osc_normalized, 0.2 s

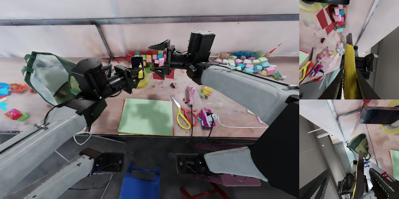R 407 -1 273, 32 93 -17, -31 -6 -95, 91. L 343 50 259, 70 -68 -21, 38 11 92, 29. Camera 56 -1 556, 47 2 -88, 2 -100 -1

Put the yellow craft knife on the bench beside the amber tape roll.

[0.001, -0.003, -0.001, -0.008, -0.001, 0.000, -0.99, 0.001, 0.001, -0.004, 0.000, 0.000, 0.000, 1.00]
